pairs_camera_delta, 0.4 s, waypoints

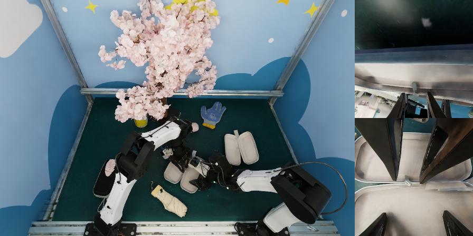R 85 271 908, -65 19 73, 46 -67 58, 79. L 31 237 903, 23 88 42, 57 -47 68, 28. Camera 891, 3 -63 -78

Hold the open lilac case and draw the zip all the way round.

R: position x=+15 y=+25 z=+7 rotation rx=-2.8 ry=+2.6 rz=-1.7 grip=+1 | L: position x=-2 y=+3 z=-2 rotation rx=+0.3 ry=+0.1 rz=+0.2 grip=+1
